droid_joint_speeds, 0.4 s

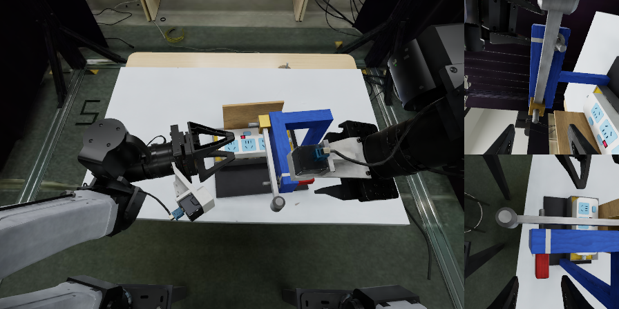R joints 7 70 71 -81 -26 -92, 205 -131 224, 10 46 -88, 98 13 18, 46. L joints -13 84 20 63 63 85, 265 16 200, 24 -97 -1, -10 -2 -100, 57. Camera 58 1 574, 46 2 -89, 2 -100 -1

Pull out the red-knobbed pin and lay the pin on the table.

[0.13, 0.00, -0.10, 0.14, 0.08, 0.12, 0.51, 0.37, -0.07, -0.01, -0.05, 0.08, -0.03, 0.38]
